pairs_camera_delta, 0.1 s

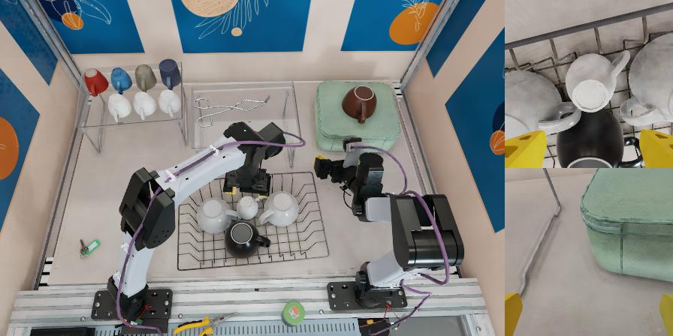R 246 -32 1032, -28 -55 79, 96 -11 26, 93. L -14 64 936, -1 50 87, 99 10 -5, 63. Camera 964, 0 -49 -87

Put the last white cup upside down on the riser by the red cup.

R: position x=+0 y=+0 z=+0 rotation rx=+0.1 ry=+0.0 rz=+0.0 | L: position x=+2 y=+7 z=+13 rotation rx=+1.4 ry=+1.6 rz=-0.9 grip=-1
